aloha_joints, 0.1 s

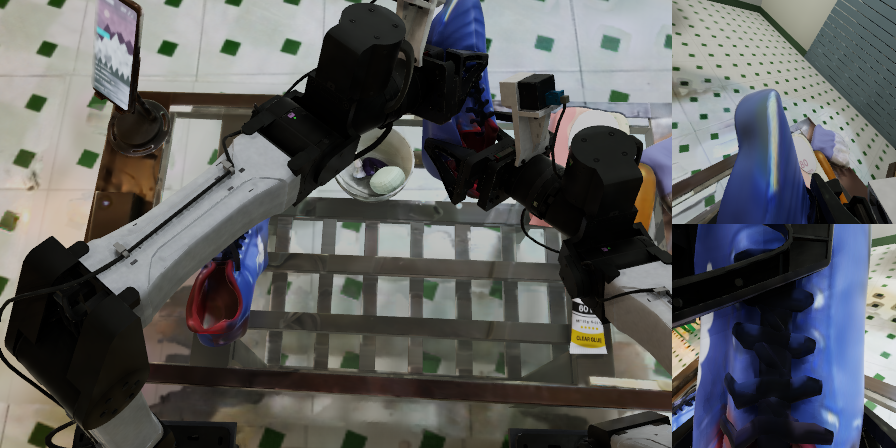R joints 14 77 34 25 -28 12, 363 -105 198, 70 67 -26, 58 -74 -35, 94. L joints -39 105 86 -3 10 -22, 416 -97 272, 60 -71 -37, -59 -70 40, 45. Camera 0 0 869, 35 6 -94, 2 -100 -5
[-0.679, 1.825, 1.497, -0.058, 0.182, -0.386, 0.47, 0.249, 1.345, 0.598, 0.438, -0.497, 0.214, 0.99]

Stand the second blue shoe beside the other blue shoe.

[-0.679, 1.825, 1.497, -0.058, 0.182, -0.386, 0.01, 0.246, 1.349, 0.608, 0.466, -0.484, 0.217, 1.00]
